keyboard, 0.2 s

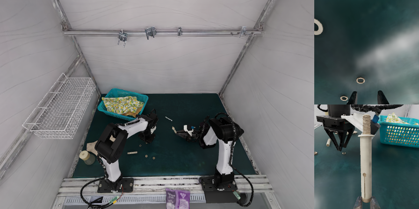R 150 824 433, -99 10 14, 14 -6 99, 10. L -62 847 382, 1 100 -3, 88 -2 -47, 24. Camera 882, 0 76 65, 100 -1 0

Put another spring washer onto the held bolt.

R> x10 L> a2 f3 s2 x1
